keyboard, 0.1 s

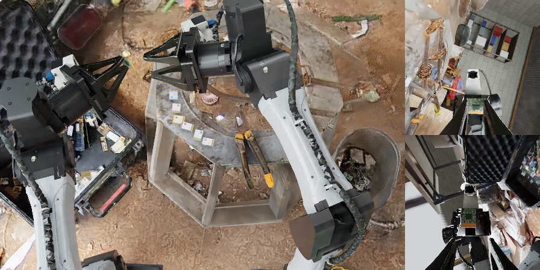R -86 606 394, -97 24 5, 22 94 -27, 41. L -150 618 401, 70 4 72, -22 -94 26, 20. Camera 1096, 0 92 39, 100 0 0

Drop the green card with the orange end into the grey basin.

R> x1 L> x3
